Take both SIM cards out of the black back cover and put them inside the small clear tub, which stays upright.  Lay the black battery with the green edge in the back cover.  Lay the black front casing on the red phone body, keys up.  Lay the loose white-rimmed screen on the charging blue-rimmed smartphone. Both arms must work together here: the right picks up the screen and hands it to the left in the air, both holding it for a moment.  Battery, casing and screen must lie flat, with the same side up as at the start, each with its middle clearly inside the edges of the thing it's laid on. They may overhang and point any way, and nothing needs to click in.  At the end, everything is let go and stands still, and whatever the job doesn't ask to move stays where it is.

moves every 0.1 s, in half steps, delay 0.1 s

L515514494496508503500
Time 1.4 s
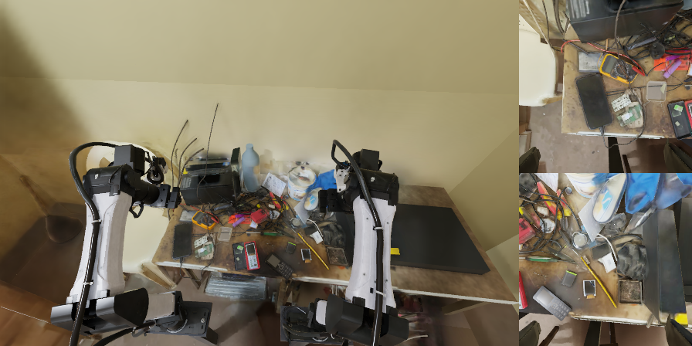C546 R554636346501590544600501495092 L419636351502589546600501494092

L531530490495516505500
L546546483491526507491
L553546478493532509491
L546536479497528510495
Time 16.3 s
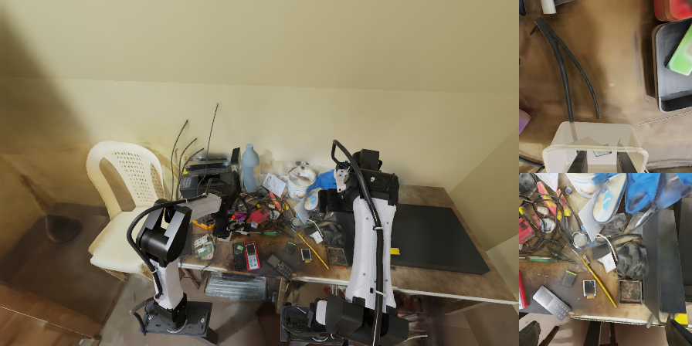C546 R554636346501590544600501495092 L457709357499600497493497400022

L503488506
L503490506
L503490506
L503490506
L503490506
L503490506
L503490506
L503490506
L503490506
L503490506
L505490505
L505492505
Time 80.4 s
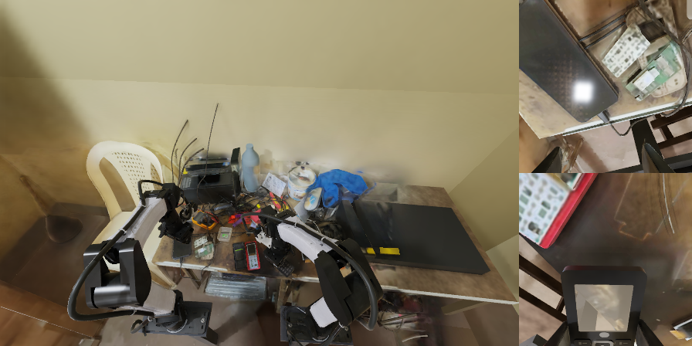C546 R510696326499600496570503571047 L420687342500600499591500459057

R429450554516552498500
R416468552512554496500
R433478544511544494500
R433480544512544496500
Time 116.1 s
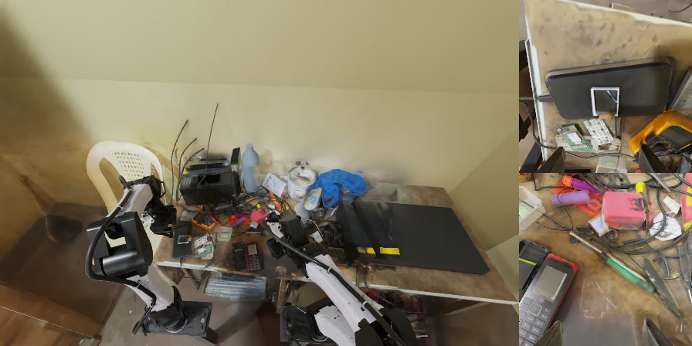C546 R507686343465575557585500552058 L409687352511599496493504600053

L501476504506498503500
L502482502506498501500
L502492500
hold
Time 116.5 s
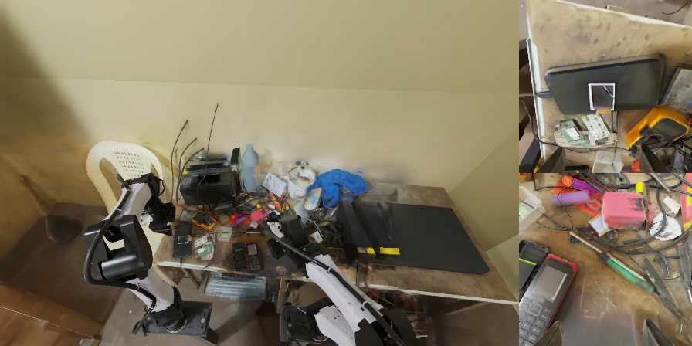C546 R507686343465575557585500552058 L409684353509600499493501600053

hold
hold
hold
hold
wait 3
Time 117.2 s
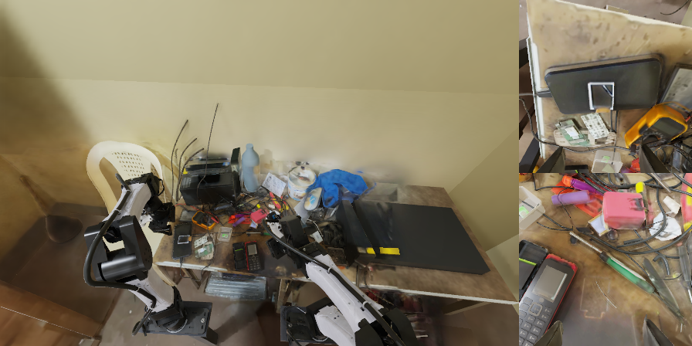C546 R507686343465575557585500552058 L409684353509600500492501600053

hold
hold
hold
hold
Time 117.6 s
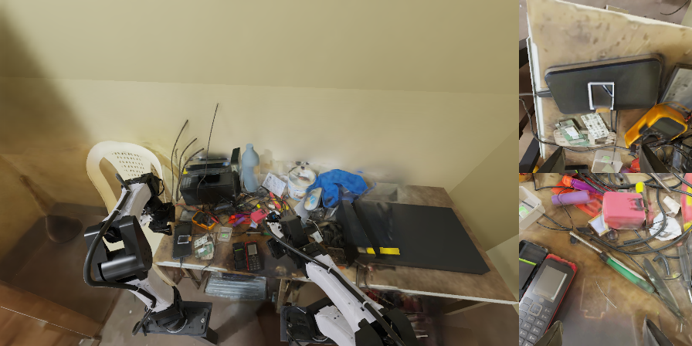C546 R507686343465575557585500552058 L409684353509600500492501600053

hold
hold
hold
hold
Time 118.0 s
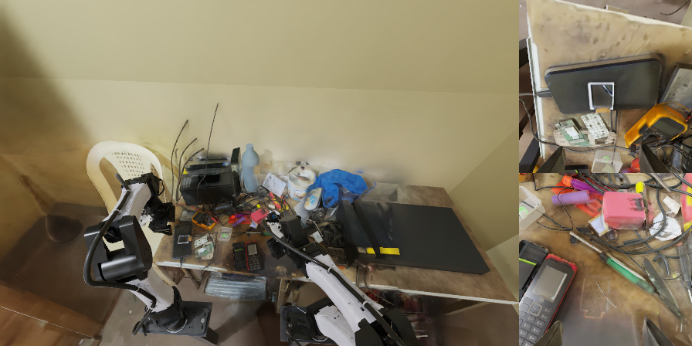C546 R507686343465575557585500552058 L409684353509600500492501600053

hold
hold
hold
hold
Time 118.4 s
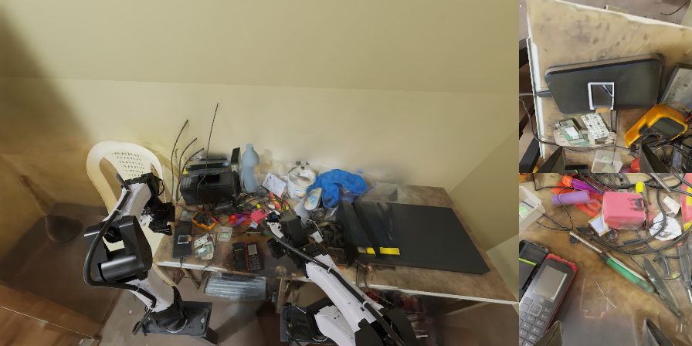C546 R507686343465575557585500552058 L409684353509600500492501600053

done
